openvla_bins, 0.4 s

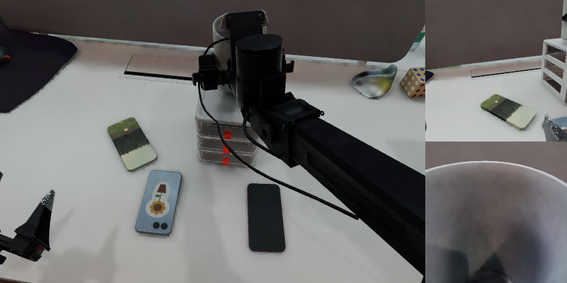R 42 -163 577, -14 -61 78, 99 -12 9, 79. L -294 74 470, 32 -79 53, 95 28 -15, 87. Camera 601, 0 -59 -81

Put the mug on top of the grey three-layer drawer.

128 129 130 128 128 128 152 128 128 128 128 128 128 254
